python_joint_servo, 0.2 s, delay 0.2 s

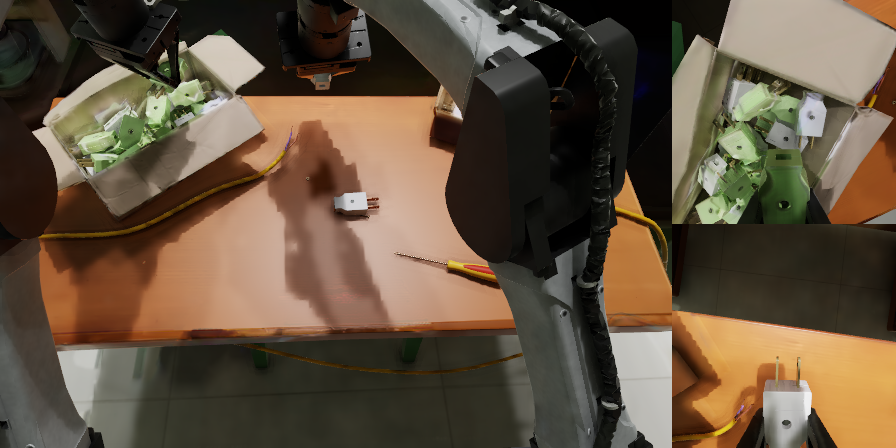R joints 27 136 130 -64 7 19, 492 -3 112, 36 4 -93, 12 -99 0, 27. L joints -2 130 129 -84 8 25, 457 187 141, 9 -15 -98, -46 -88 9, 26. Camera 28 3 564, 46 -3 -89, -4 -100 1
right.servo_j([0.473, 2.366, 2.264, -1.118, 0.127, 0.329])
right.gripper.move(0.027)
left.servo_j([-0.035, 2.265, 2.255, -1.463, 0.147, 0.432])
left.gripper.move(0.026)

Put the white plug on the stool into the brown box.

right.servo_j([0.387, 2.240, 2.045, -1.025, 0.164, 0.353])
right.gripper.move(0.000)
left.servo_j([0.023, 2.210, 2.152, -1.468, 0.156, 0.797])
left.gripper.move(0.000)
